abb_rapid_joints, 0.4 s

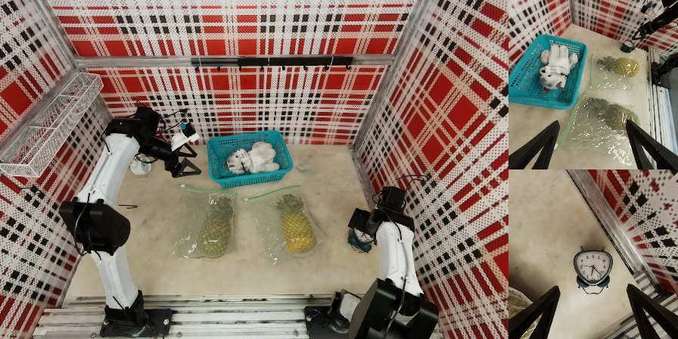R joints -27 68 49 -45 4 3, 243 -441 129, 36 -25 -90, -54 -84 2, 94. L joints -6 115 125 -82 47 55, 409 140 284, 13 -75 -65, -94 -30 16, 94. Camera -110 -48 869, 64 -1 -77, -1 -100 0
T_ROB_R: MoveAbsJ [-27.0,67.6,48.6,-44.7,3.6,3.4], vmax, fine, tool0;
T_ROB_R: g_MoveTo 94.1;
T_ROB_L: MoveAbsJ [-5.8,115.2,124.6,-81.8,47.3,54.7], vmax, fine, tool0;
T_ROB_L: g_MoveTo 94.1;

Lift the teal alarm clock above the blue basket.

T_ROB_R: MoveAbsJ [-28.2,71.4,48.1,-43.4,1.9,3.0], vmax, fine, tool0;
T_ROB_R: g_MoveTo 94.3;
T_ROB_L: g_MoveTo 94.4;
